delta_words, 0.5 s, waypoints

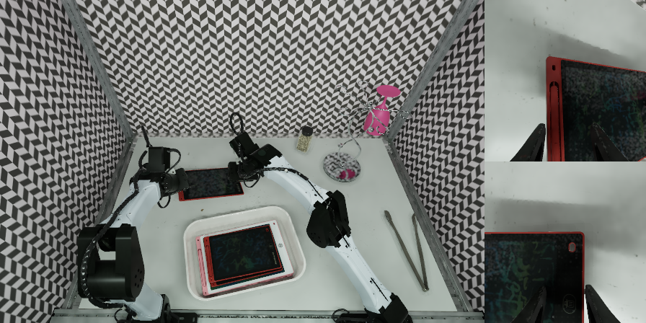R -27 804 585, -37 86 35, 92 30 24, 38. L -209 762 528, 13 82 55, 92 -30 24, 42. Camera 882, 0 77 63, 100 0 0

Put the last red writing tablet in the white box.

R right 25 up 68 near 78 tipnear 1 ccw 6 tipleft 7 open 1 L right 70 up 23 near 54 tipnear 4 cw 4 tipright 6 close 1
